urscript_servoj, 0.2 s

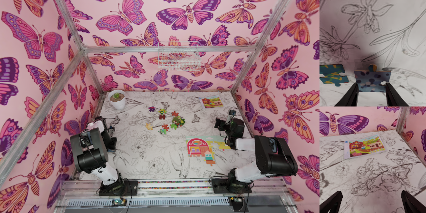R joints -8 87 21 41 1 2, 379 -357 94, 90 -13 -42, -16 -99 -3, 92. L joints 21 93 51 -55 -1 23, 212 389 30, -12 -3 -99, -4 -100 4, 43. Camera -137 90 879, 63 -1 -77, -2 -100 0
servoj([-0.1345, 1.5098, 0.3750, 0.7074, 0.0087, 0.0285]) # right
rq_move(0) # right
servoj([0.3687, 1.6291, 0.8966, -0.9547, -0.0158, 0.4061]) # left
rq_move(137) # left

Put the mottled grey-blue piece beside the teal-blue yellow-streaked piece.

servoj([0.3876, 1.6351, 0.8836, -0.9153, -0.0349, 0.3946]) # left
rq_move(148) # left
